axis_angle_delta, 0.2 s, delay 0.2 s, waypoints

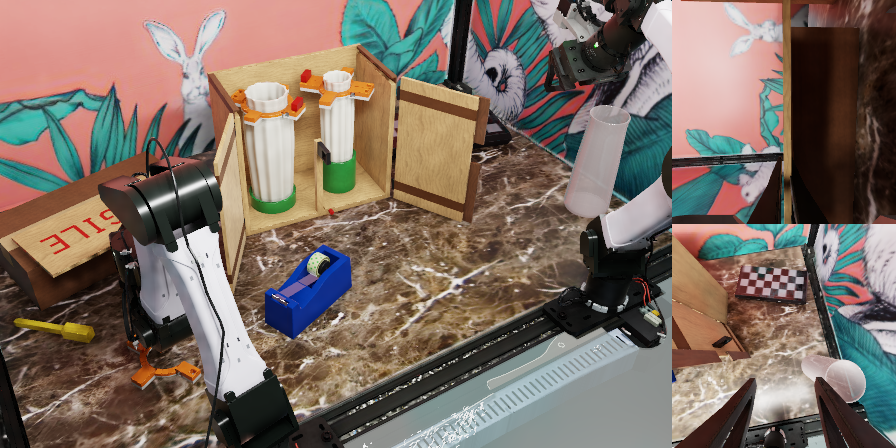R 223 -372 273, 59 -11 -80, -18 -98 0, 63. L 444 317 95, 99 -15 -6, -6 1 -100, 6. Camera -474 480 797, 67 -40 -62, -51 -86 0

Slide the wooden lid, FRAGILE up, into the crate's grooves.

right position: 0.0 -0.1 0.0; rotation: 0.45 0.00 0.89 0.5
left position: 0.0 0.0 0.2; rotation: 0.02 0.95 -0.30 1.6; gripper: 0.0
